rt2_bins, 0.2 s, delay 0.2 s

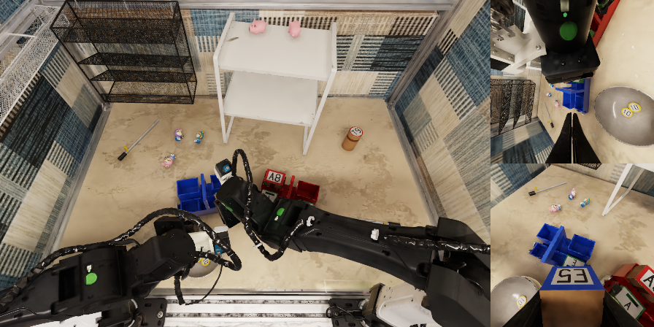R 264 49 138, 59 43 -68, 55 -83 -4, 57. L 175 119 191, 70 -30 -64, -70 -17 -69, 0. Camera -2 0 744, 52 1 -86, 0 -100 -1

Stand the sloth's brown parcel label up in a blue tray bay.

0 141 120 147 120 76 134 129 158 133 163 109 153 139 255
